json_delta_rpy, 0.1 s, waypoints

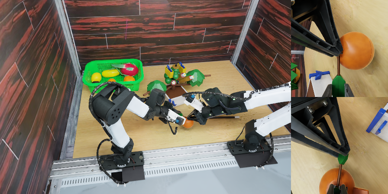R 148 -41 93, 38 60 -71, 82 -58 -5, 9. L 182 6 86, 19 -85 -50, -45 38 -81, 20. Camera -462 256 835, 72 -9 -68, -12 -99 0

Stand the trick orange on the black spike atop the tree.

{"right": {"position": {"x": 2.2, "y": -0.4, "z": 0.2}, "rotation": {"roll": -0.2, "pitch": 0.1, "yaw": -0.1}, "grip": 0.00}, "left": {"position": {"x": -2.0, "y": 0.2, "z": 0.0}, "rotation": {"roll": 0.0, "pitch": -0.2, "yaw": -0.1}, "grip": 0.09}}
